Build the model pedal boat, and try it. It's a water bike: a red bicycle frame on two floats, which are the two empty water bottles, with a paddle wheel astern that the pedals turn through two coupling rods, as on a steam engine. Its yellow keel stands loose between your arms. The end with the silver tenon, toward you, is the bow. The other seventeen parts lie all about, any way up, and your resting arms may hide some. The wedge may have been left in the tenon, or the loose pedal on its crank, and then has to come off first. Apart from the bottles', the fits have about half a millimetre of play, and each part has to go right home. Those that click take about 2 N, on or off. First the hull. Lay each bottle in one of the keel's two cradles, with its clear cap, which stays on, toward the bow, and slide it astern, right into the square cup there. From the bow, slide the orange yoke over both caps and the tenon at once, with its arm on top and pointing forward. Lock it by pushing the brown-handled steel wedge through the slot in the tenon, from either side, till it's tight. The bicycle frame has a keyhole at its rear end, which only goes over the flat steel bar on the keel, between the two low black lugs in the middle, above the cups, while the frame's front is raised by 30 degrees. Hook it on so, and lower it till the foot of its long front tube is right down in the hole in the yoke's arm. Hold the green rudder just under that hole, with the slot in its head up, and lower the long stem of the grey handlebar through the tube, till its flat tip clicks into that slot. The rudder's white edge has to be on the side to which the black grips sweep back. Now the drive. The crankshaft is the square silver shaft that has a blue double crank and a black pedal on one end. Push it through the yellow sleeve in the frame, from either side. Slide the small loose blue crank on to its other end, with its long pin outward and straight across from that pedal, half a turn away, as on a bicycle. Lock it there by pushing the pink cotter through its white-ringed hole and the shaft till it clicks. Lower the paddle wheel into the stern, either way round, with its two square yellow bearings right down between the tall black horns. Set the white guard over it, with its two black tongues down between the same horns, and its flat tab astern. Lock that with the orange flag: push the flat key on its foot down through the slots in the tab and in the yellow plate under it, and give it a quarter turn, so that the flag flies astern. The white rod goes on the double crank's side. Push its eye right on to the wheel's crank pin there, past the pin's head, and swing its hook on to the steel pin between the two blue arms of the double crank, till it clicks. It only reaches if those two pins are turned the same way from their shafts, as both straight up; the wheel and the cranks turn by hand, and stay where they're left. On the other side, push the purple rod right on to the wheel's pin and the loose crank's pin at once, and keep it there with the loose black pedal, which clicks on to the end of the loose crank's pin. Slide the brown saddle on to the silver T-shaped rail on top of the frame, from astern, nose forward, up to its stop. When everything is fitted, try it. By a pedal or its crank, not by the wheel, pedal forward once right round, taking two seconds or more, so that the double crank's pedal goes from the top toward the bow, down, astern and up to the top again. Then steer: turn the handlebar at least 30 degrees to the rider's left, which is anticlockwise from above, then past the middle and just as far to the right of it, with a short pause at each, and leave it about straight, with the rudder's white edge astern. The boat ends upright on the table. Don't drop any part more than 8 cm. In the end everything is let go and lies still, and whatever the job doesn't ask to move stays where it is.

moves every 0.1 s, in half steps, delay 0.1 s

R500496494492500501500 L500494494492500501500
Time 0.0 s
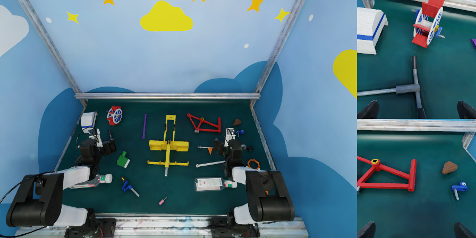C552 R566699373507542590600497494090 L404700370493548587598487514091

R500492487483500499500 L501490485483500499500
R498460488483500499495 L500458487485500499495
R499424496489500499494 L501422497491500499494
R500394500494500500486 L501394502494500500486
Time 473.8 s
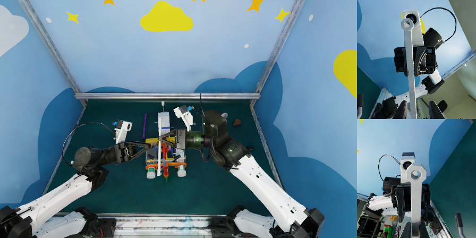C552 R485627328402516513521582554008 L476631323595471508480419444026

R499488503506500504493
R499498503
hold
R499504504
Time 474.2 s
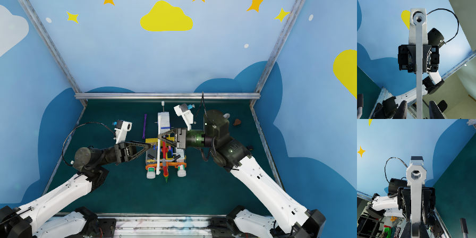C552 R484624328402513513518580557008 L476631323595471508480419444026

R501506502
R501506502
R501506502
R501506502
R501506502
R501504502
R501504502
hold
L511496503
L523492507501500504500
L521492506
L523480507
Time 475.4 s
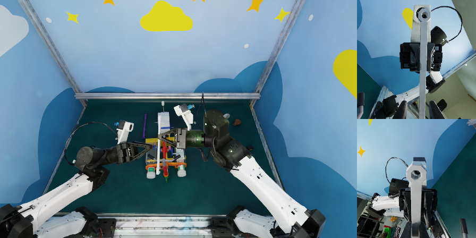C552 R484624328402513513518580557008 L478632323596473507481418446026

L521472506505496496500
L519470506505496496500
L517470507504494494500
L515470508504494494500
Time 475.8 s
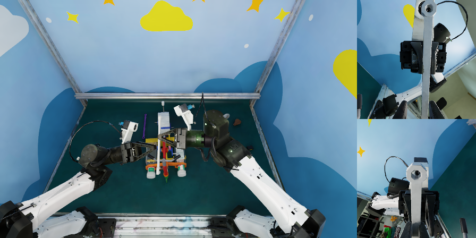C552 R484624328402513513518580557008 L481632323596474506481418446026

L517468507504496494500
L517468507505496496500
L516466505505498496500
L512470505505498496500
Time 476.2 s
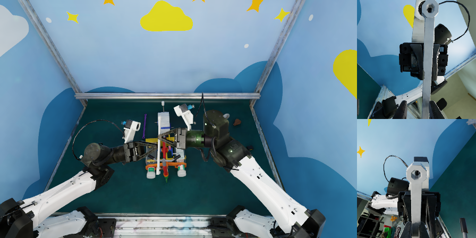C552 R484624328402513513518580556008 L483632323596474506481418446026

L509470503506498494500
L506470500506498494500
L506470500506498494500
L506470500506498494500
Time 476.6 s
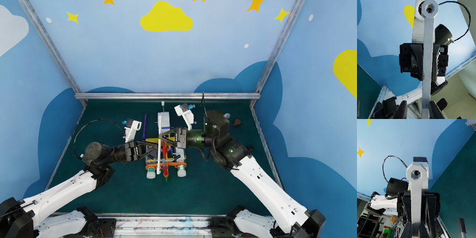C552 R485624329402513514519580556008 L484631324596474506482418446026

L506470500506498494500
L506470500504498494500
R496502499 L504474499504498494500
R494506500 L503478501503498495500
R494508500 L503480501503498495500
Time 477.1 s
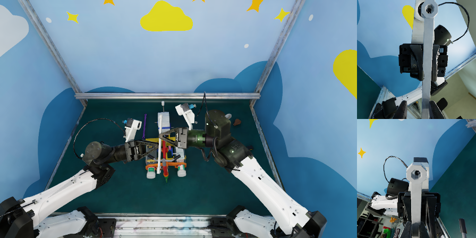C552 R485623328402512515519580557008 L484630324596474506481419445026

R494508500 L503480501503498495500
R494508500 L503480501503498495500
R494508500 L502480499503498495500
R494508500 L502480499
R494508500 L502480499
R494508500 L502480499
R494508500 L502480499
R494508500 L502480499
R494508500 L494484496503500497500
R494508500 L487486494503502497500
R493508498 L482488491503504497500
R493508498 L482490489503506497500
R496506499 L479490488504504499500
R502498499 L476492491504502499500
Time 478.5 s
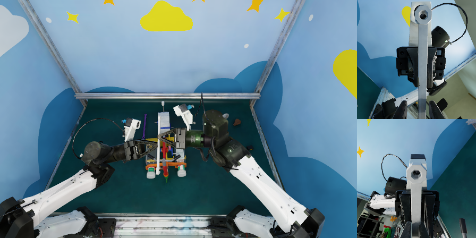C552 R484625328402514513519581556008 L483630324596473506481419445025

R506492500 L473494494504500499500
R506492500 L477496495
R506492498 L483500493
R503492497 L488504489
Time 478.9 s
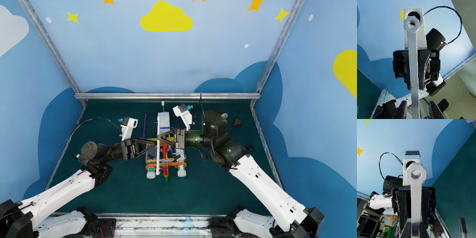C552 R483625328402514513519581556008 L481628325596472507481420443025

R503492497 L488504489
R504492499 L488504489
R504494499 L489504491
R502496499 L491504492
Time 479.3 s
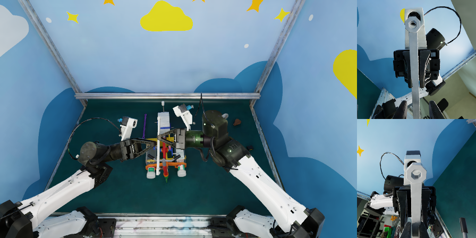C552 R484625328402514513519581556008 L481628324596472506480420443025

L496506493
L499506496
hold
hold
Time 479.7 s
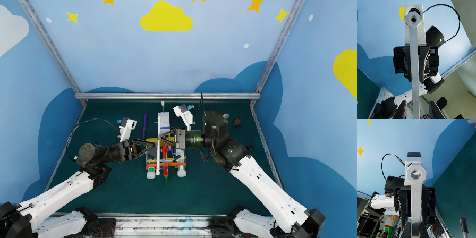C552 R484625328402513513518581556008 L480629323596472505480420443025

hold
L506500506498494501500
L512502511497492499500
L514500512497492499500
L517500513497492497500
L519500513496492499500
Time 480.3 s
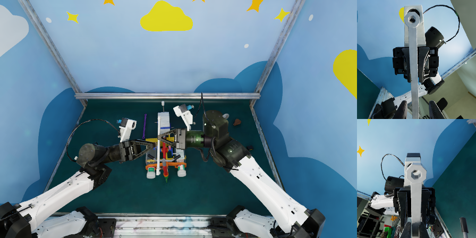C552 R484625328402513513518581556008 L480628323596472506480420443025

L521500514496492499500
L523498512497494499500
L522496510
L518496511
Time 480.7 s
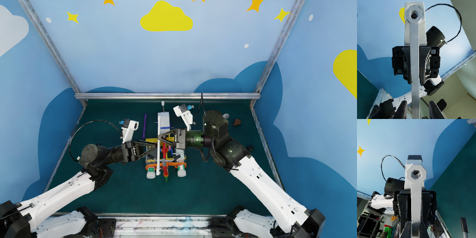C552 R484625328402513513518581556008 L483629322596471506479419445025

L512492511
L509492514500494500500
L508492512
L508492512
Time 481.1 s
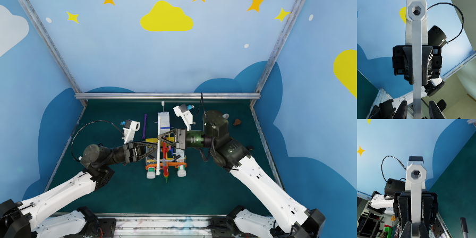C552 R484625328402513513518581556008 L483629322596471507479419445025

L508492512
L508490510
L504494507
L501498504
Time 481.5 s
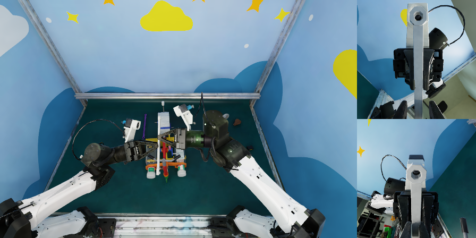C552 R484624328402513513518580556008 L484628323595471508480419444025

hold
hold
hold
hold
L499498498499500498475
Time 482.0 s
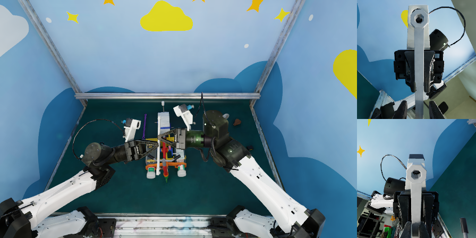C552 R484624328402513513518580556008 L484628324595471509481419444025

L499498498499500498475
L499500498500500500492
L500500500500500500493
L500500500500500500493
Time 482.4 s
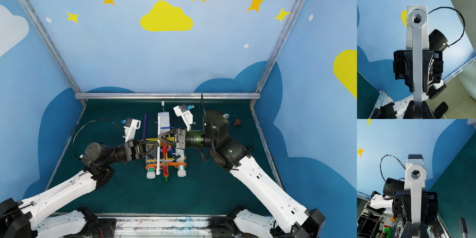C552 R484624328402513513519580556008 L484628324595471509481419444008

L500500500500500500493
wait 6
R500502500500500500517
R499502498500498500517
R507504496499498498514
R511508494
R511508494
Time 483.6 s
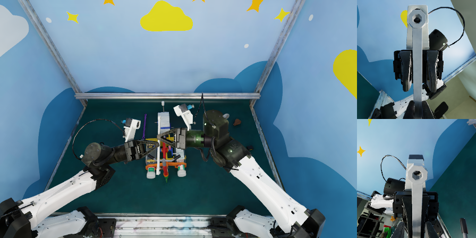C552 R484624328402513513518580557024 L484628324595471509481419444008

R514506491
R516506493
R519506494497500497500
R517506494
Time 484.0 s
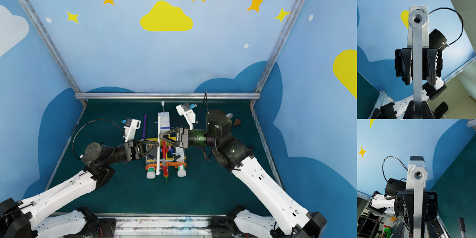C552 R486623328402512514518580557024 L484628324595471509481419444008

R510506492
R506508492
R504510492
R502510493
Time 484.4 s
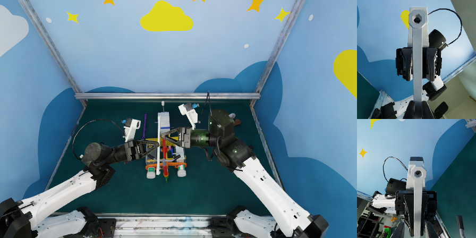C552 R488623328402512514518580557024 L484628324595471509481419444008

R502508493
R503508495
R503508495
R503506495
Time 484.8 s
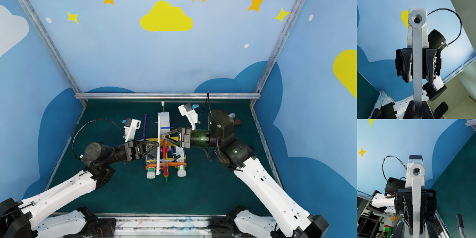C552 R488624328402513514519580557024 L484628324595471509481419444008

hold
hold
hold
hold
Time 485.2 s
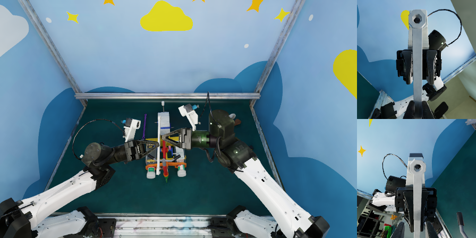C552 R488624327402514513519580557024 L484628324595471509481419444008

hold
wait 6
R512502498 L501508529487500506493
R525506494497498497500 L500514559474498511493
R525506492 L500512552474500511493
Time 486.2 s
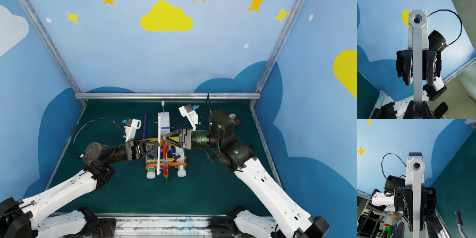C552 R489624328402514514519581556024 L485629326596472510482418446008

R520504498496502493500 L494516559468500512493
R517506507492508490500 L492518559462504512493
R514504512492508490500 L493516555466504511493
R502500525493514484500 L488528561461504510493
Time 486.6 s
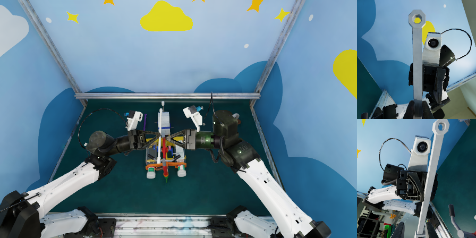C552 R493627328403518515523582552024 L484630336596479516488410458008

R489500537493518477500 L488536559457506510493
R485504538493518477500 L488534552463506508493
R484514535491518473500 L482538554466504505493
R483520531492516469500 L481544550470504504493
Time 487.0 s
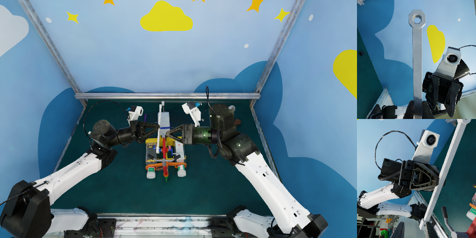C552 R492627333406527520534581547024 L482635347597487521493403475008

R480518530494514468500 L477544554472502503493
R480524530495514466500 L477548552473500502493
R483534525495514464500 L475550546477500499493
R484534522496512463500 L474552544479502499493
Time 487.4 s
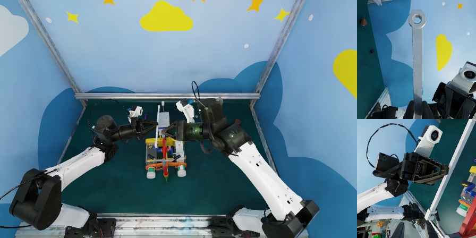C552 R488630337412542524548577542024 L479645357597494525496401491008

R488540521497510465500 L473558540480502498493
R492542520499510465500 L471560533482502497493
R490546516501508464500 L471560528484502497493
R493530511502506474500 L479540513489502497493
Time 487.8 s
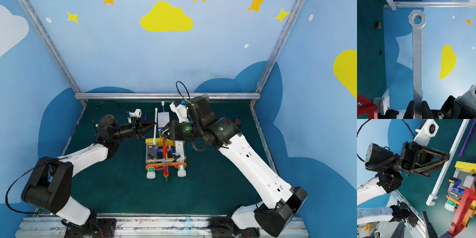C552 R485637340421556525562569538024 L475655365596498529497400503008

R497532509502504474500 L477550507487502498493
R499534509503504472500 L475560506482502497493
R492540509504504467500 L466580513479500499493
R494532508502502474500 L473570507480502498493
